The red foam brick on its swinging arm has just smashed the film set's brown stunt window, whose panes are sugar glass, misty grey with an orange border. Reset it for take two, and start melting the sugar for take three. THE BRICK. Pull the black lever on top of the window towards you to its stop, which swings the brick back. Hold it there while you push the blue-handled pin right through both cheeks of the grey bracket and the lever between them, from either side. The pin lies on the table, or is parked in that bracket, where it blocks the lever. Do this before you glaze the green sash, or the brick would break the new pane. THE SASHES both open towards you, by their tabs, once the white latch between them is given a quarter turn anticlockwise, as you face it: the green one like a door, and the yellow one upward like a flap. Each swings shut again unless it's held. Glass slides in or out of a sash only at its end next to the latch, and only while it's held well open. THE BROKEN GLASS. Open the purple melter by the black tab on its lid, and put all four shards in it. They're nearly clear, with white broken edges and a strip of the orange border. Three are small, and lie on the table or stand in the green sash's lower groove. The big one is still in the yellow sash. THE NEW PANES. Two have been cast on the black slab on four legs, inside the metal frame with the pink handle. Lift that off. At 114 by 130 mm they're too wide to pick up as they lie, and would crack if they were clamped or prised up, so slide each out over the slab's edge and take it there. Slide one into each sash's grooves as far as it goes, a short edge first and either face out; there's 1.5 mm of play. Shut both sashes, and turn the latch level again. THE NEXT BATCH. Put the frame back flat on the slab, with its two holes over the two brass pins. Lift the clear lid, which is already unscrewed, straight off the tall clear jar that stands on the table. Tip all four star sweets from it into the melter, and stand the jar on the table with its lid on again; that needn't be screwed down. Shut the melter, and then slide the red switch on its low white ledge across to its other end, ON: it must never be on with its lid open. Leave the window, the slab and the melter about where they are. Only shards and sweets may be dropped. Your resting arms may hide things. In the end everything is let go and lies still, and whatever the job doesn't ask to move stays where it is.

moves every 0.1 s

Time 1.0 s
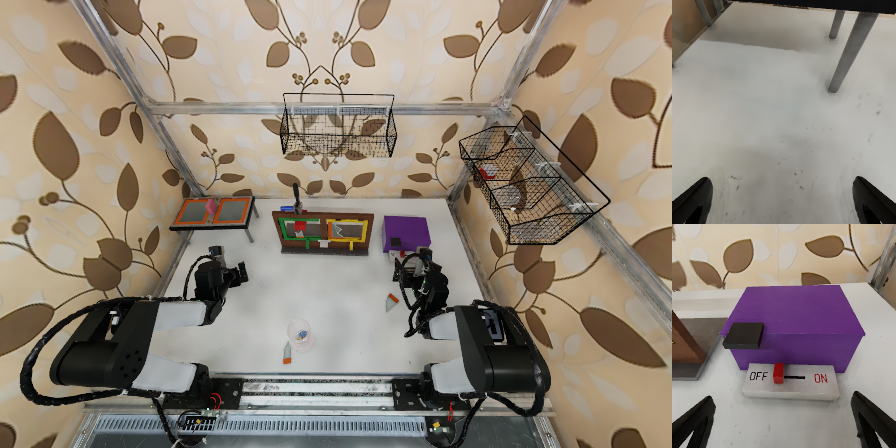C551 R563679357497528596600503502098 L406690357482554582598501521097

R489506508500502499460 L505494502501505502460
R479511517501505498460 L510489505502510504460
R471514525502507498460 L514484507503514507469
R479504535505510499460 L519476510505519509489
R489493541508512500460 L523470512506522510494
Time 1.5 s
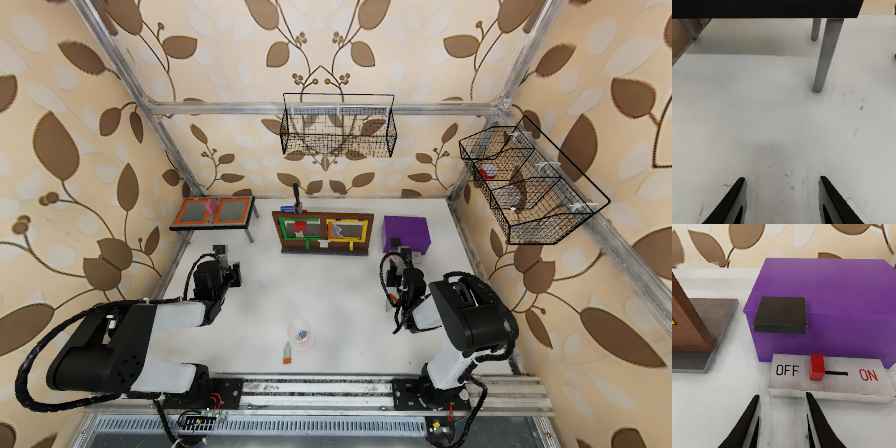C551 R553688364499533594600499501023 L409688358489552585599506509049

R500485540508511500470 L525465515507525511500
R504484535507508501485 L527463517508527512500
R506478523504505501500 L528463516508528512500
R505475514501504501500 L527465514508527513500
R504466509 L527465513507527513500
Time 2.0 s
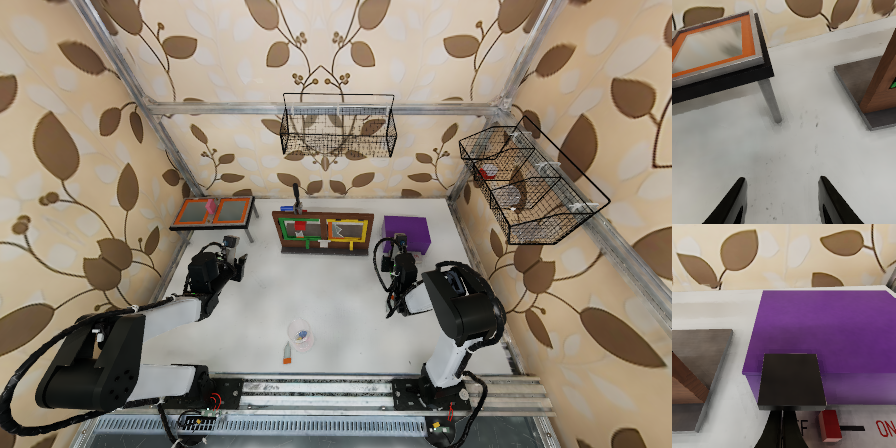C551 R552683374504529595600498496000 L418677363510546588596519479048

R505449511502503501500 L527465513508527513500
R505443517503502501500 L527464513508528512500
R505445520502502501500 L526465511508528512500
R506454524 L526465510507528512500
R505459526 L527466509507528512500
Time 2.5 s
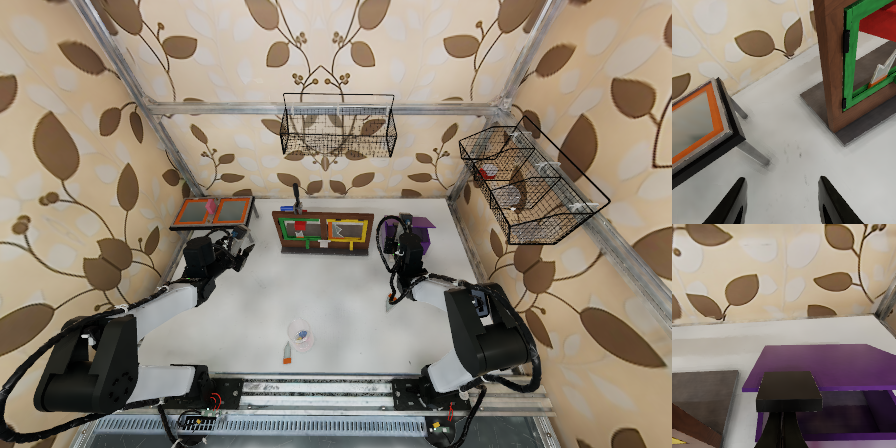C551 R553664381506526596600499494000 L427666369532542585582534453048

R505463531 L527467508507528512500
R505465534 L527471507506528512500
R505472537 L526475506505528512500
R504480541 L526478506504527512500
R502491529 L519486502502521509500
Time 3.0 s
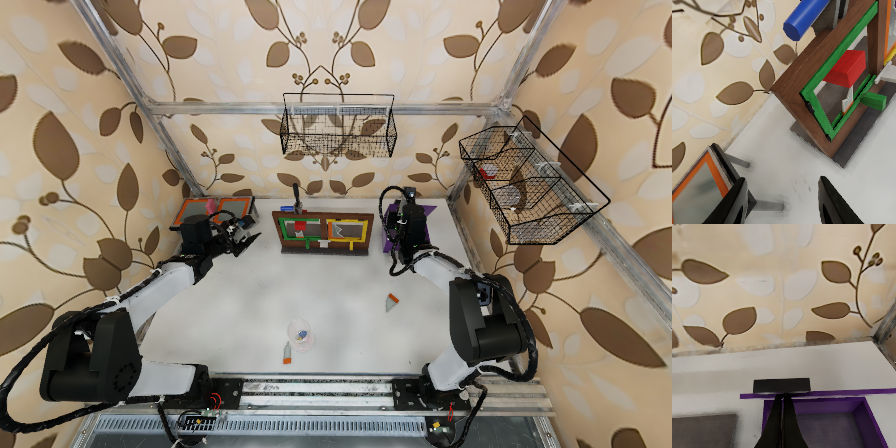C551 R554651396507525597600500493000 L436654374551540576558549435048

R502495530 L519486501502521509500
R502496534 L521485500502522509500
R502496531 L518486501502519507500
R503498533 L520483501503520507500
R503501533 L520485500502521507500
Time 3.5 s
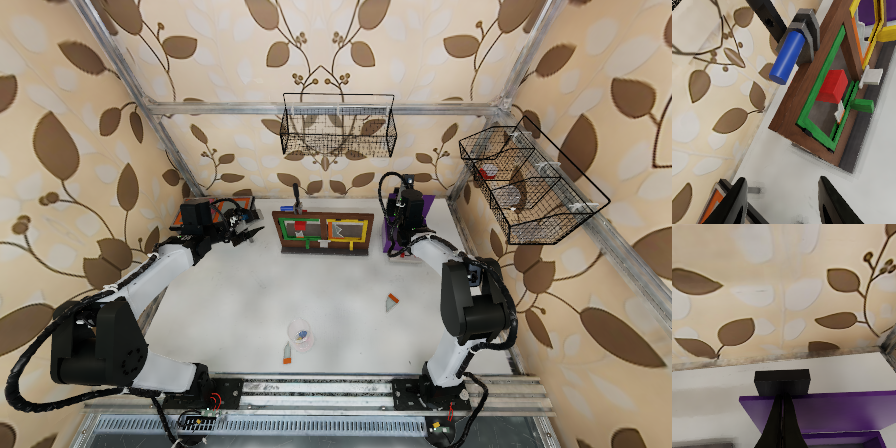C551 R555650407507527596600501493000 L441648376561543566538557428048

R503500531 L518486500501518506500
R502501519 L521485499502519507500
R501500507 L521487496501520507500
R501498504 L521486498501520506500
R501496504 L516492495500515504500
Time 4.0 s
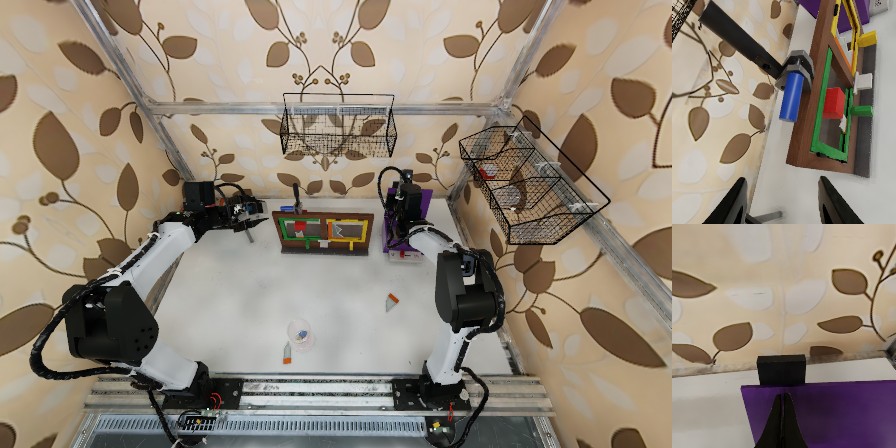C551 R556651412507528596600500493000 L446641380568547556518564425048

R501496504 L514495492499513503500
R501496504 L514495492499512503500
R501496504 L514492496500512502500
R501496504 L513491497500511502500
R501497504 L512492496499511501500
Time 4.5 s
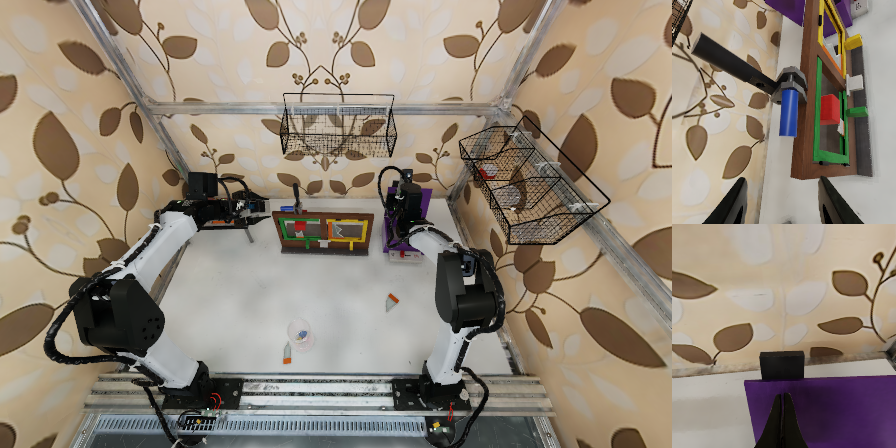C551 R555650413507528596600500493000 L449639380571550550507565425048

R501498504 L512493495499511501500
R501498504 L512493495499510501500
R501498503 L510495494499508500500
R501499503 L509497493498506499500
R501499503 L507498493498505498500
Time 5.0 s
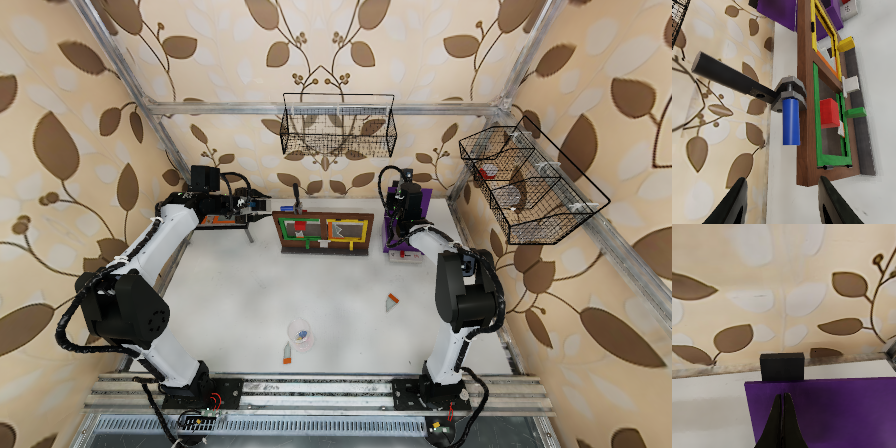C551 R555650413506527596600500493000 L451638380573552546500566425048

R501499503 L507497495498505498500
R501499503 L507497495499504498500
R501499503 L507496496499504498500
R501499503 L506496496499504498500
R500499503 L506496496499504498500
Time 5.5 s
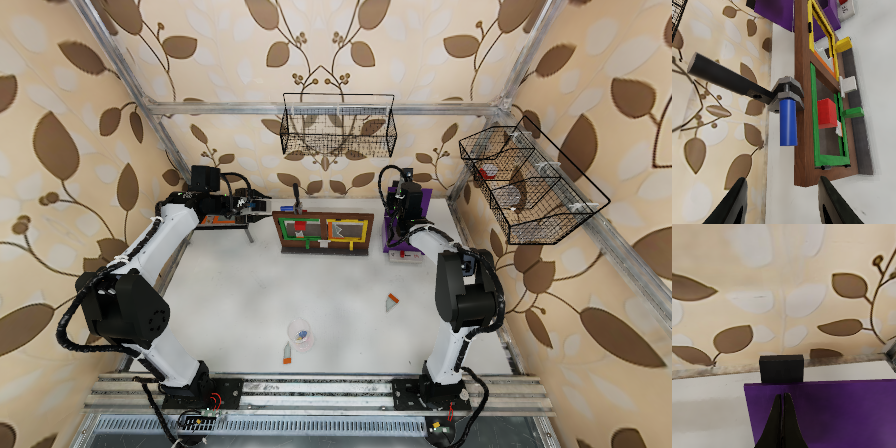C551 R556650413506527596600500493000 L451638380573552545499566425048

L506496496499503498500
L506496496499503497500
L506496497499503497500
L506496497499503497500
L506496497499503497500
L506496497499503497500
L506496497499503497500
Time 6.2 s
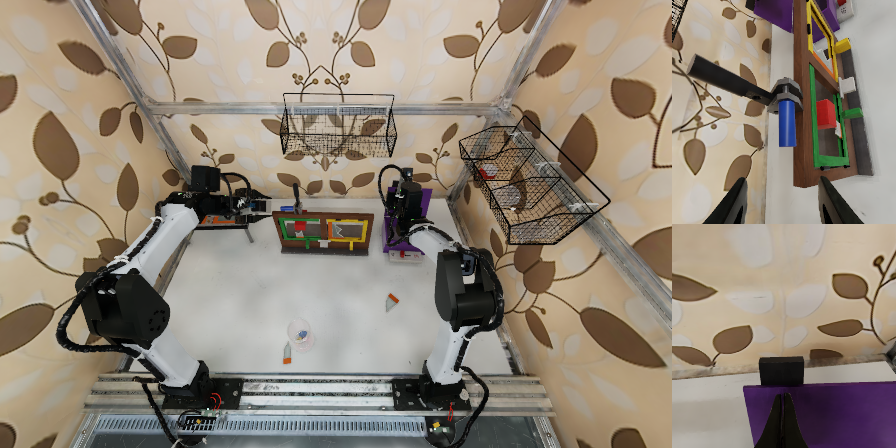C551 R556650414506527596600500493000 L451638380573552544499566425048

L506496497499503498500
L504497498
L503498498
L501499498
hold
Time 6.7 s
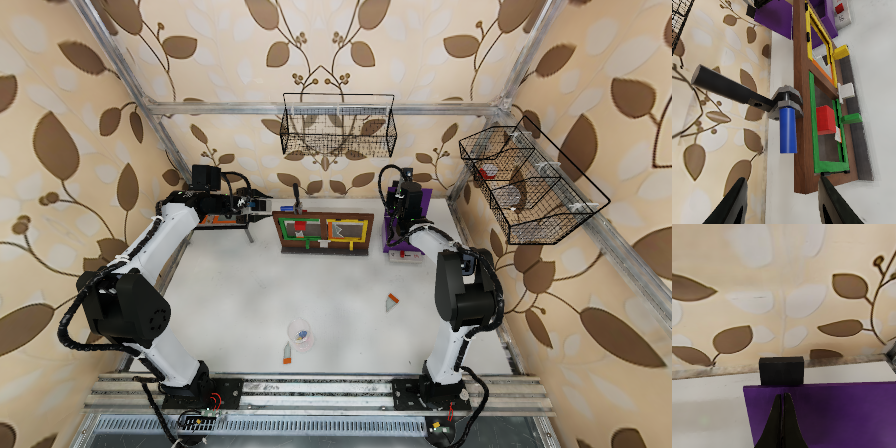C551 R556650414506527596600500493000 L452637379575551543499565424048

hold
hold
hold
hold
hold
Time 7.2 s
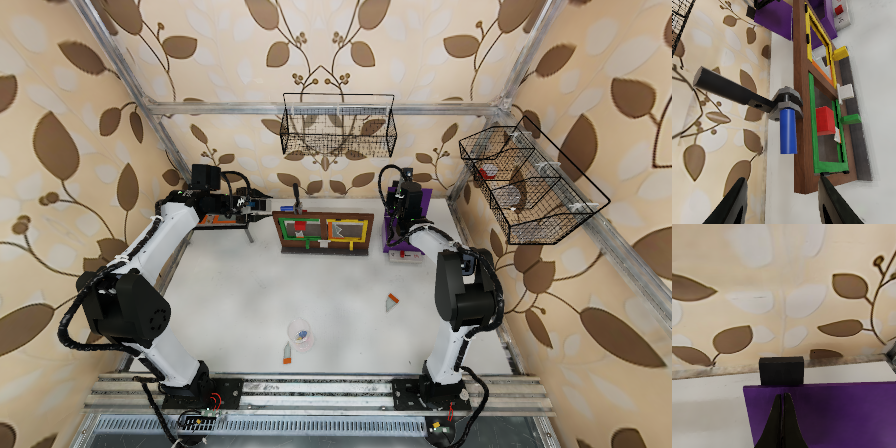C551 R556650414506527596600500493000 L452637379575551542499565424048

hold
hold
hold
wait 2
R499499485 L506503503
R497498470 L512507505
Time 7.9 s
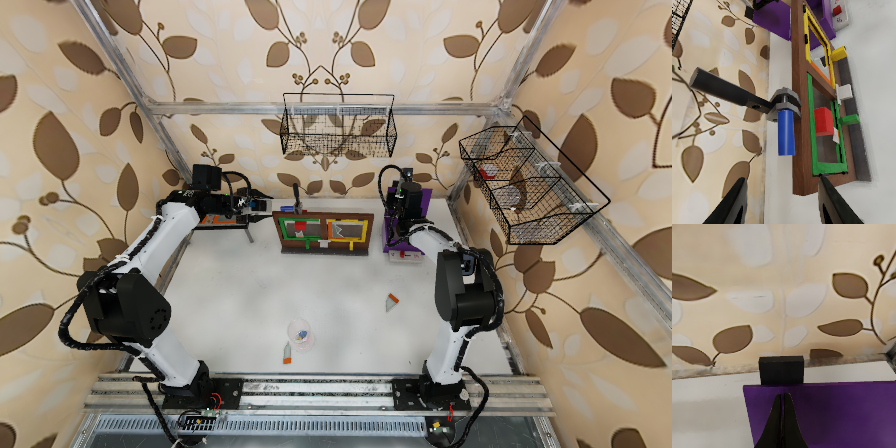C551 R556652412506529596600500493000 L453638379575551541498565424048

R497496457501499500500 L516509508
R490476457505494500540 L518511511
R479457463509488500540 L518514514
R478456474510487501532 L512512513500496501500
R469466480508484500507 L507512513500496501500
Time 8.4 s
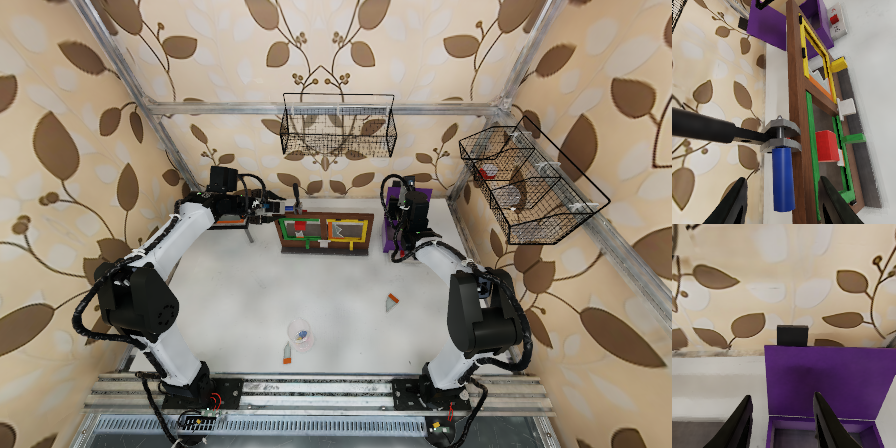C551 R552646400499527596600499502044 L462641380578550538496565424048

R461478484506482500500 L503510512500495502500
R461487486504482499500 L501508511500495502500
R457486485504481499500 L500506509501495502500
R456482484506480500500 L498503507501496501500
R460481485506482500500 L496502507501496501500
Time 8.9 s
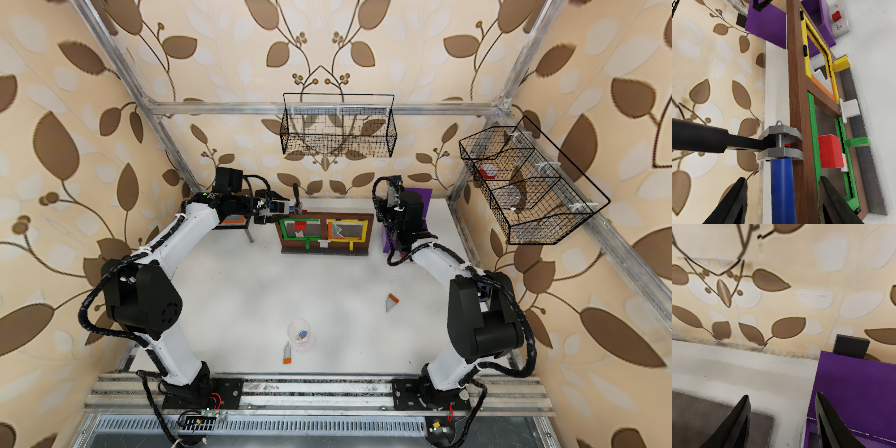C551 R538644397478526594597499524046 L464642382577551539496565424048

R458478485507481500500 L495503506500496501500
R456475485508480500500 L495503506500496501500
R460474486508482501500 L495503506500496501500
R458471487509481501500 L495503506500496501500
R456469488509480501500 L495503506500496501500
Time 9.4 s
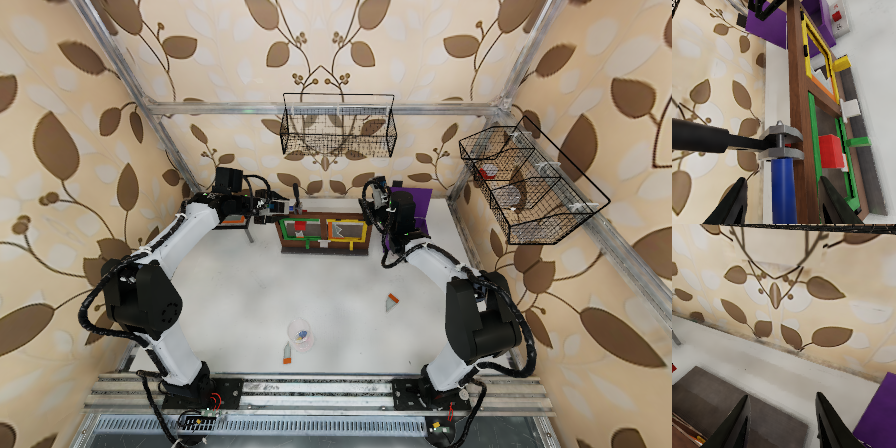C551 R523641394457523587590498545046 L464642382577550539496565424048

R460472489508482501500 L495503506500496501500
R457477489507481500500 L496503505500496501500
R455485489505480500500 L497504503500497501500
R460491490504482499500 L498504502
R458492488503481499500 L498504500
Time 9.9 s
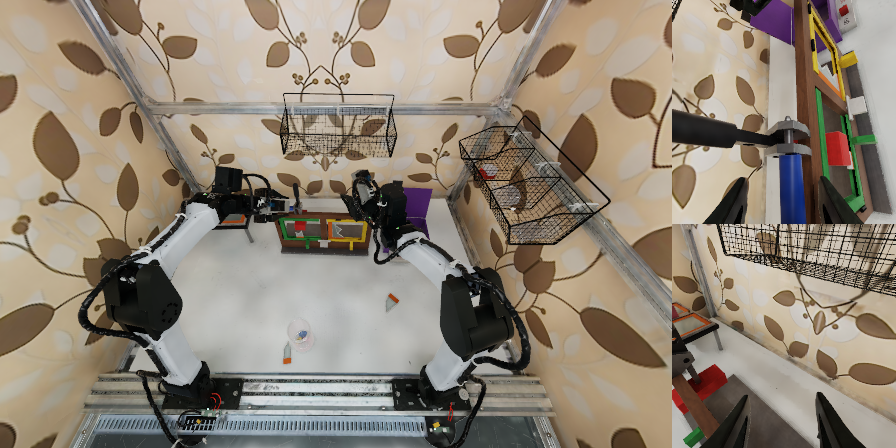C551 R507633391438516577577494563046 L463642384576550542498566425048

R456491487503480499500 L498505499
R460491488503482499500 L498505499
R459491487503481499500 L498505499
R461494487502482499500 L498505499
R462494488502482499500 L498505499
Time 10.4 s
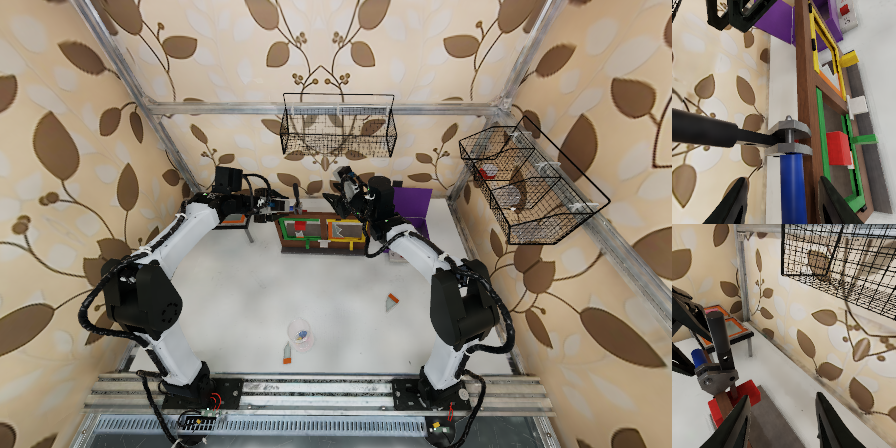C551 R492629389423513562561490578046 L463642384576550542498566425048

R473498489501487499500 L498505499
R477499489500489499500 L499504498
R481499490500490499500 L499503499
R480498492500490499500
R481499492500491499500
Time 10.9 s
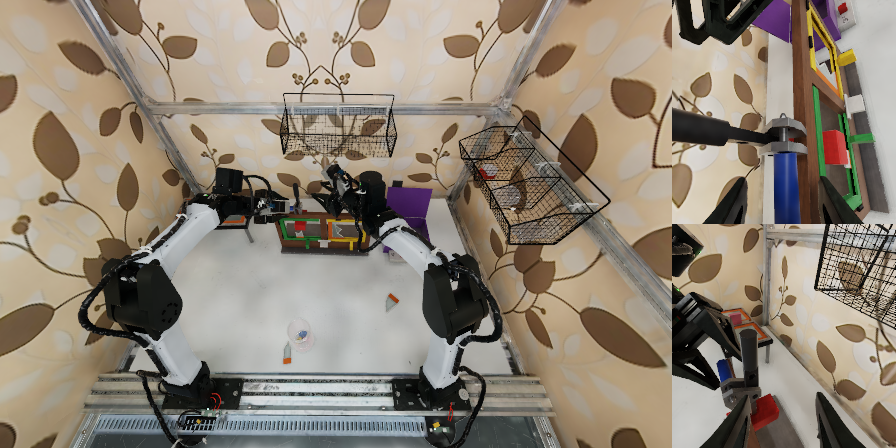C551 R484627387415512552551488585046 L463643383575551541498565424048

R484501492499493499500
R486502492499494499500
R487501493499494499500
R488500494500494499500
R488500494500494499500
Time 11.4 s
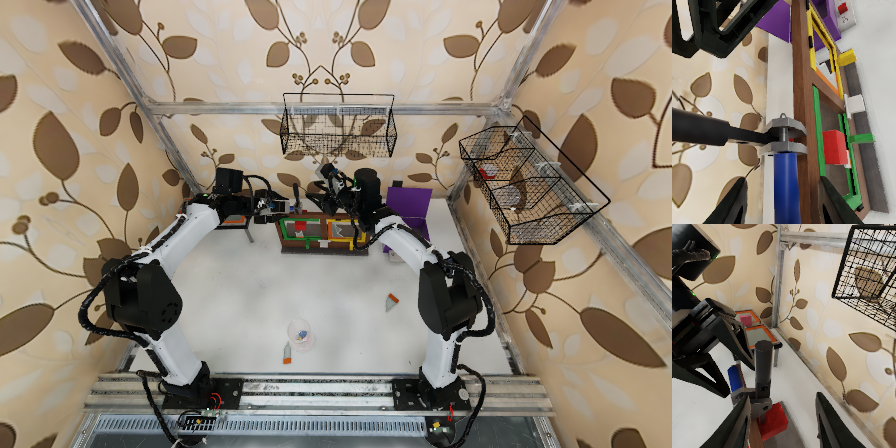C551 R480626386412512547545487588046 L463643383575551541498565424048

R490502494499495499500
R493503495499496500500
R495503495
R496503496
R497502496
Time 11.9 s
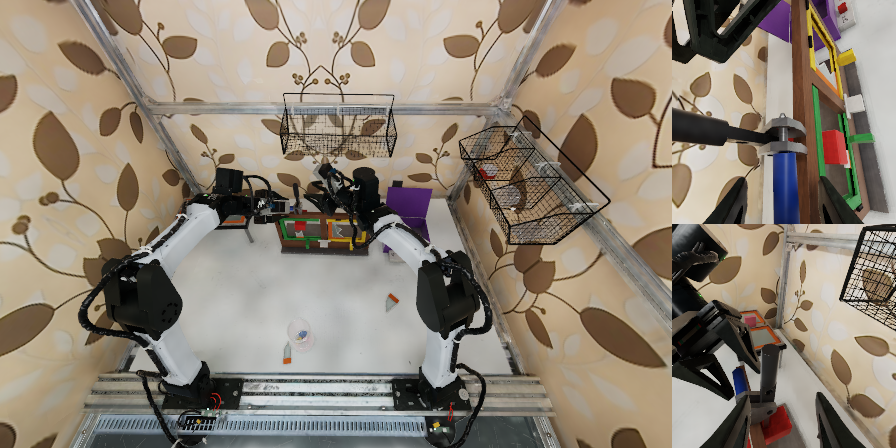C551 R478626385411512544542487590046 L463643383575551541498565424048

R497502497
R497502497
R497502497
R497502497
R497502497
R497502497
R497502497
R498502498
R500502499
R501502500
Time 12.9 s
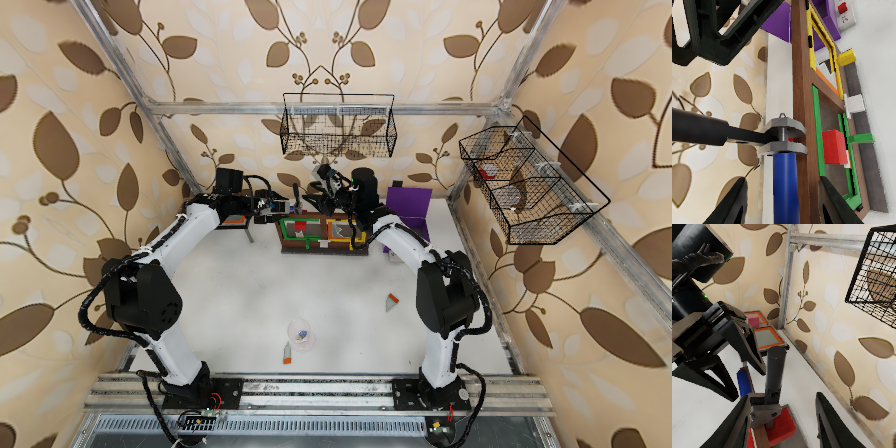C551 R477626384410512543541487590046 L463643383575551541498565424048

R501502500
R501502500
R501502500
R501502500
R501502500
R501502500
R501502500
R501502500
R501502500
R501502500
R501502500
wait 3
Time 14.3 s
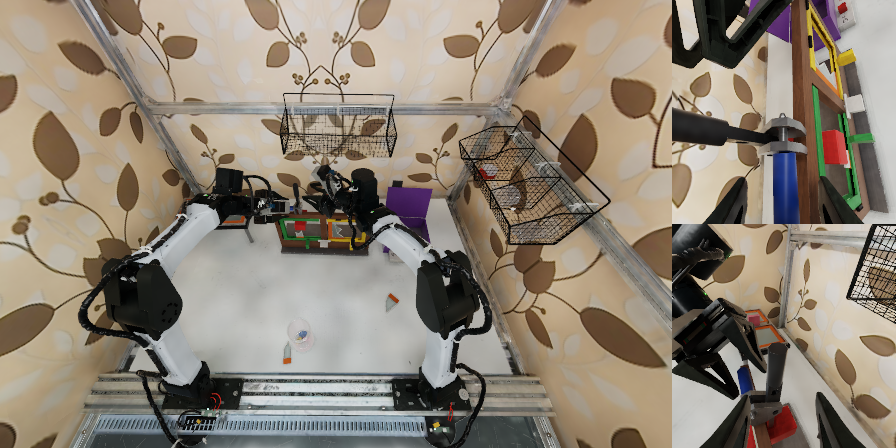C551 R477627384410513543541487590046 L463643383575551541498565424048

hold
L500500500500500500475
L500500500500500500475
L500500500500500500463
L500500500500500500475
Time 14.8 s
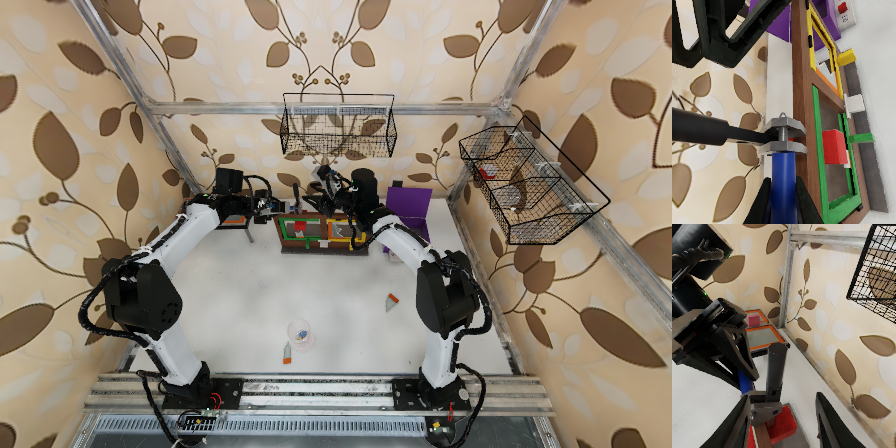C551 R477627384410513543541487590046 L463643383575551541498565424015

L500500500500500500486
L500500500500500500486
L500500500500500500486
L495499500
L489499500
L486499500
L481498500
L480498500
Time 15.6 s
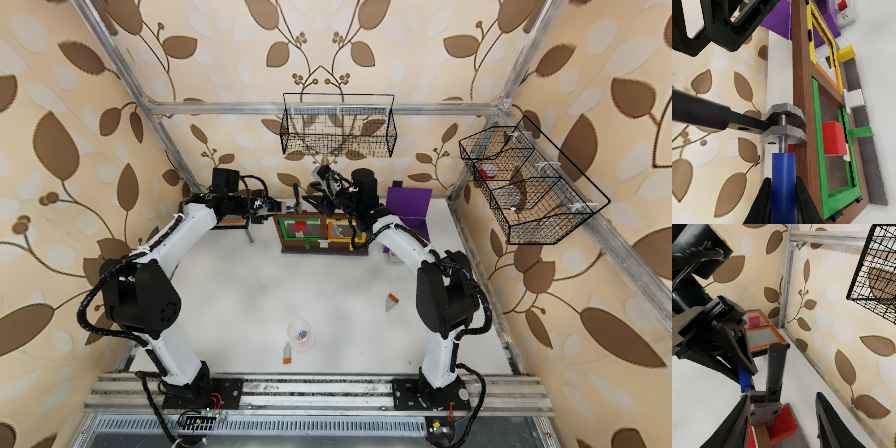C551 R477627384410513543541487590046 L460644384575551541498565424015

L480497499
L478496500
L477496500
L480494499
L486492499501503499490
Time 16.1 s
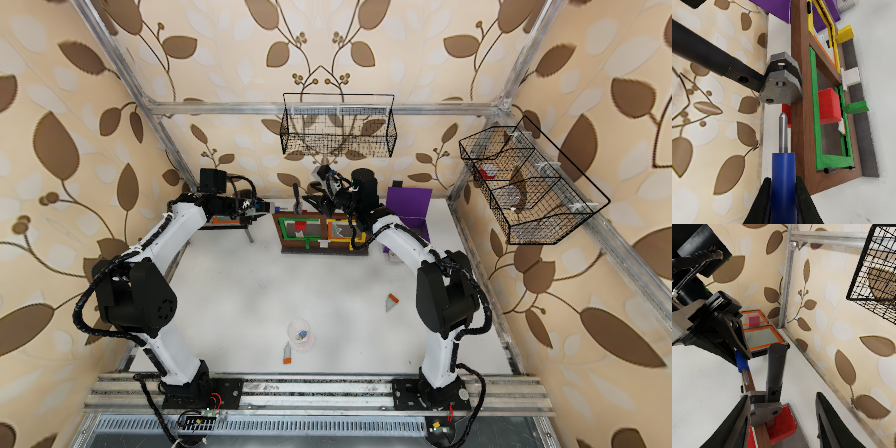C551 R477627384410512543541487590046 L451645384573553543499564423015

L491491498501504498490
L492491498501504498490
L492494499500503498490
L493495499500503498490
L493495500500503497490
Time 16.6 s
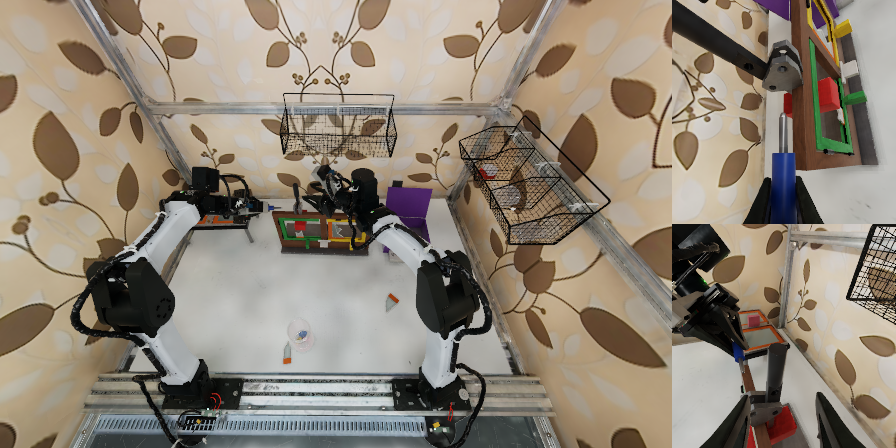C551 R477627384410512543541487590046 L447644384573553543498565424015

L494496500500503497490
L496496500499503497490
L499497500499503497490
L502497500499503497490
L502498500499503497490
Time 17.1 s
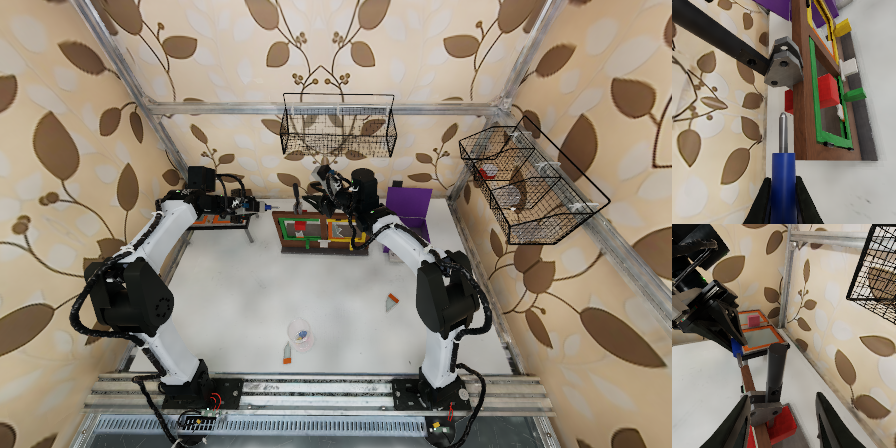C551 R477627384410512543541487590046 L445643384574552543497565424015

L502499500499502498490
L502499501499502498490
L502499501499502498490
L502499501499502498490
L502499501499502498490
L502498501499502498490
L501499500499502498490
hold
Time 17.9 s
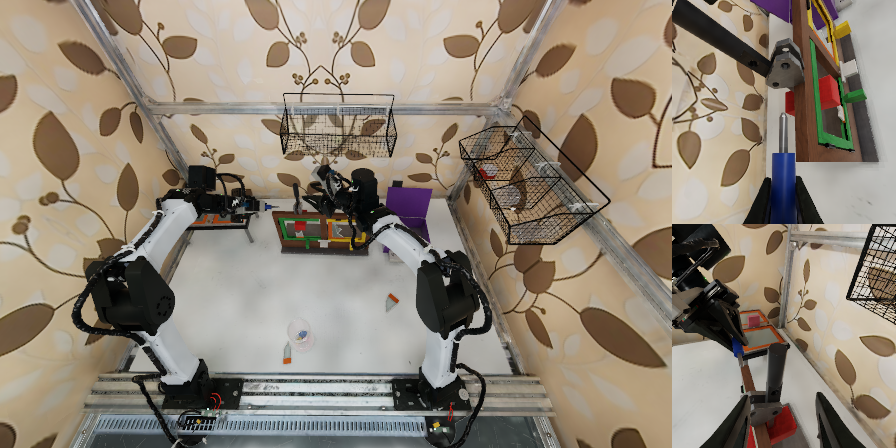C551 R477627384410512543541487590046 L445643384574552542497565424015

hold
hold
hold
hold
hold
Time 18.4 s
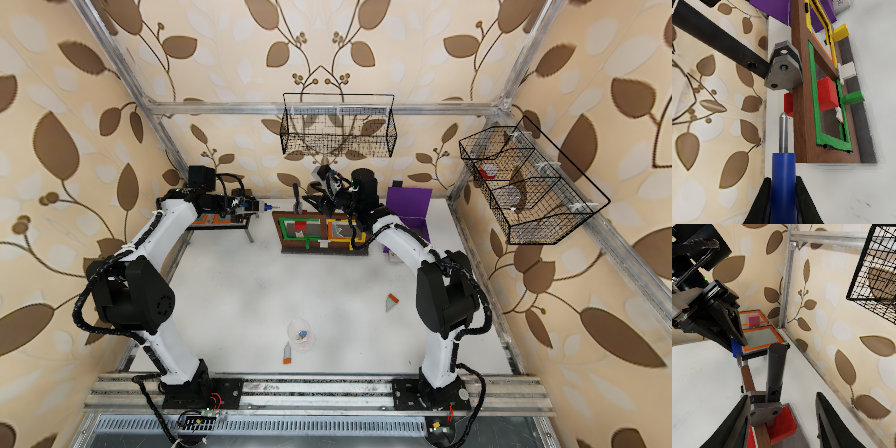C551 R477627384410512543541487590046 L445643384575552541497565424015

hold
hold
hold
R492501504
R484502508
R479502511
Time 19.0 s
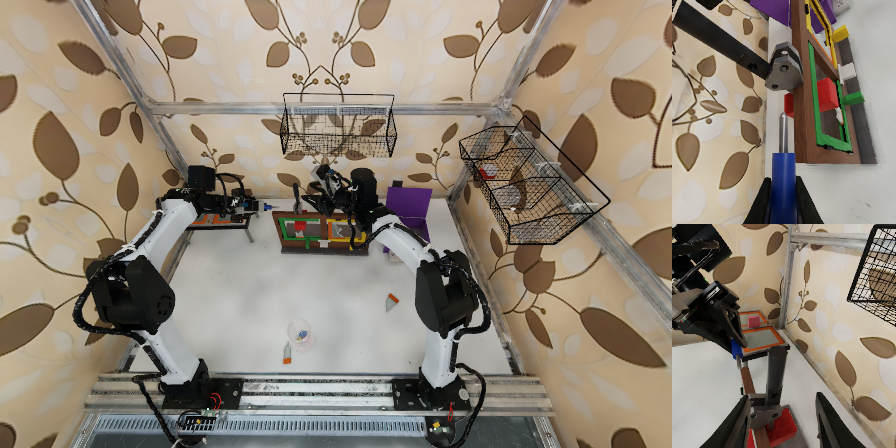C551 R476626385410512542541487590046 L445643384575551541497565424015

R475503513
R476506513
R478507514498502499500
R486507512498503499477
R492507509497503498477
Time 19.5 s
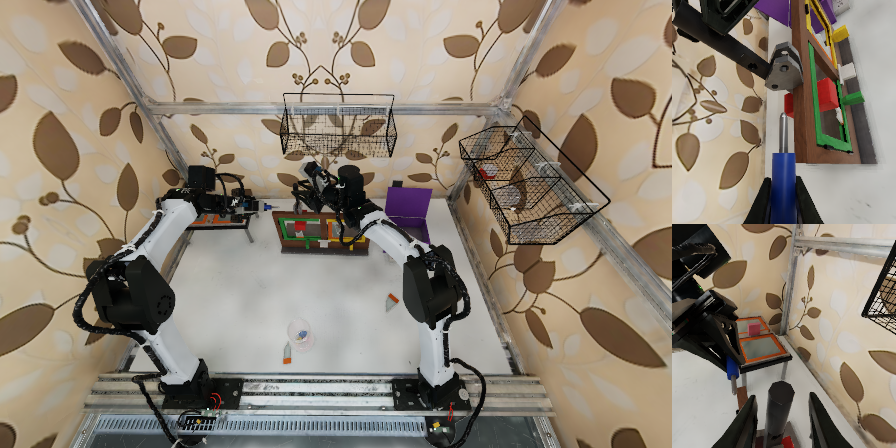C551 R468626388410511541540486591030 L445643384575551541497565424015

R496507506497503498488
R497506506498502498500
R497506506
R497506506
R497507499506503497500
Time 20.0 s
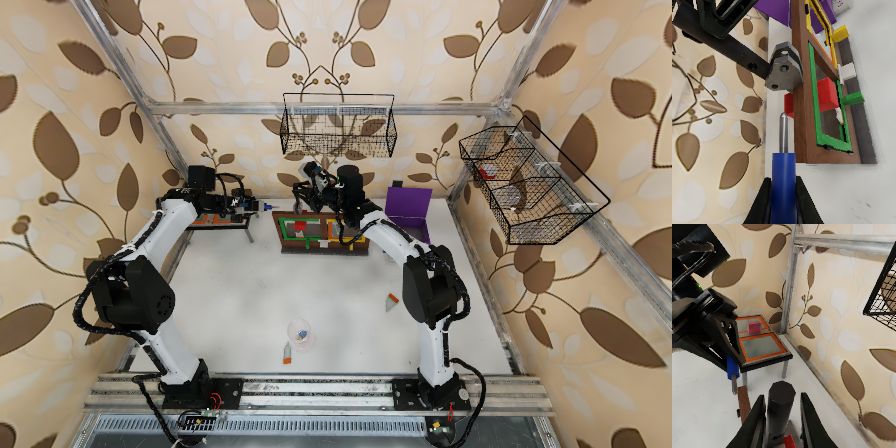C551 R468627388410511542540487591024 L445643384575551541497565424015

R497508492514503495500
R497510486521504493500
R499503480526504493500
R500488477531503495500 L504500501
R499488476532503494500 L508500500
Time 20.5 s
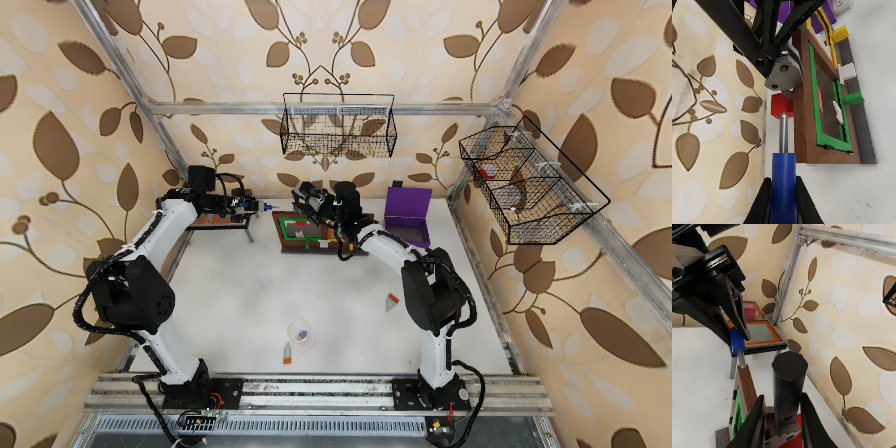C551 R468635383413511547541466584024 L445643384575551541497565424015

R498491478533503495500 L511501500
R498494479533503495500 L513501501
R498496480531503495500 L515502500
R498497482528503496500 L515503500
R498494485522502497500 L511504500
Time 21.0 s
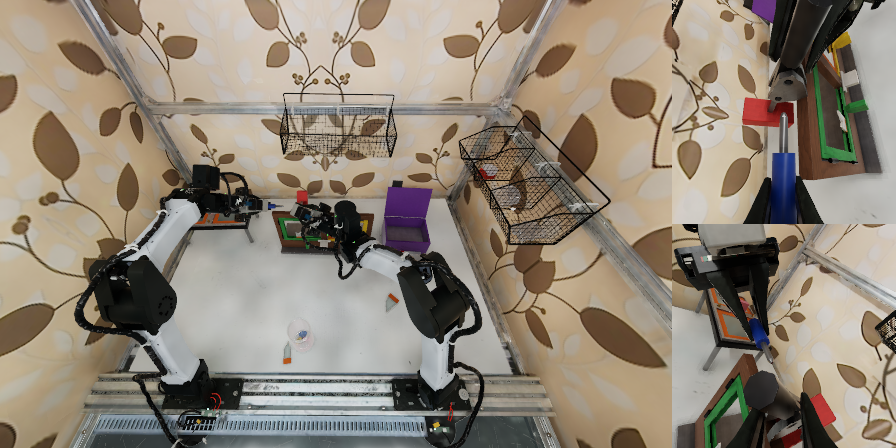C551 R468639377415501553541438567024 L449642384576550541497566425015

R498494487519501497500 L509505500499497501490
R497494488517501498500 L509506499499497501490
R497496488515501498500 L509506499499497501490
R496500488514500498500 L507504498
R496502489513500498500 L504501499
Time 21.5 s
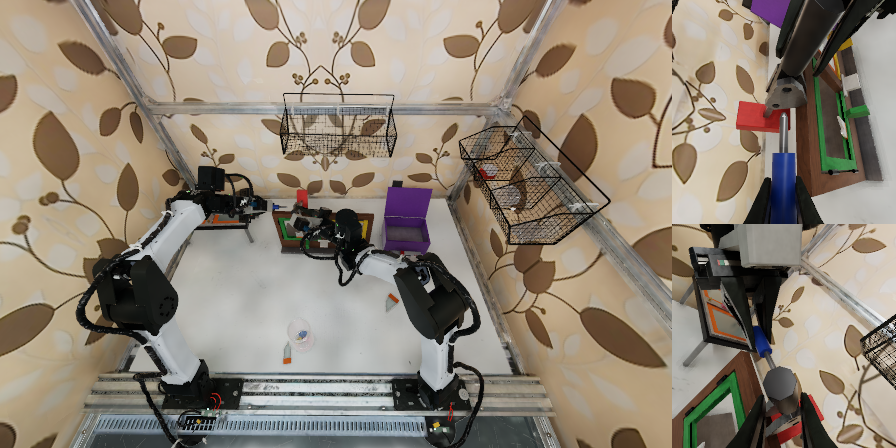C551 R468639376417494555541427554024 L451643384576550541498565424015

R495504489513500498500 L503501499
R495505490509500498500 L503500498
R494506492506499498500 L503500498
R494507494503499498500 L503500497
R494508495502499498500 L503501497
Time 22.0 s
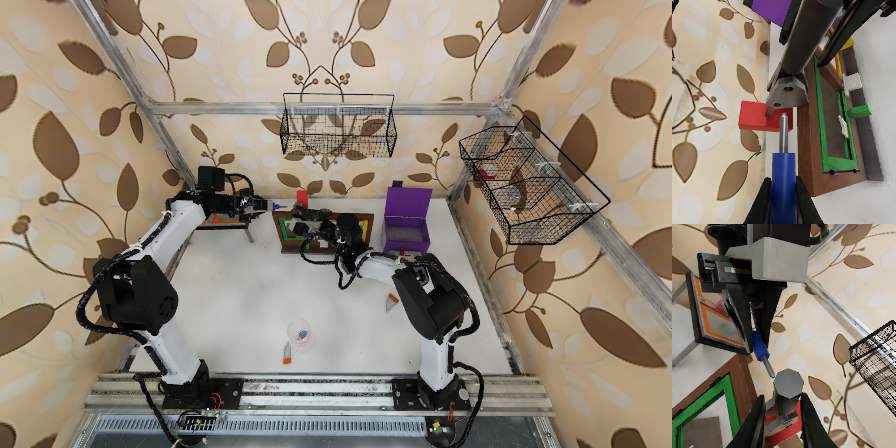C551 R468637374417490555541422547024 L451643385576550541498565424015

R494509495 L503501497
R494510495 L503501497
R494510495 L503500497
R494510495 L503500497
R494510495 L502498497
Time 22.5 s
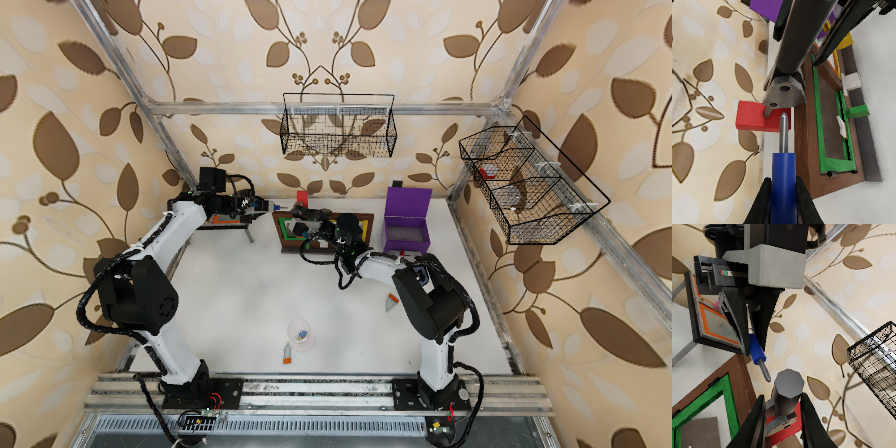C551 R468637374418489556541422546024 L452644385576551541498564423015

R494510495 L501497498
R494510495 L501497498
R495509496 L501497498
R497508497 L501497497
R498507498 L501497497
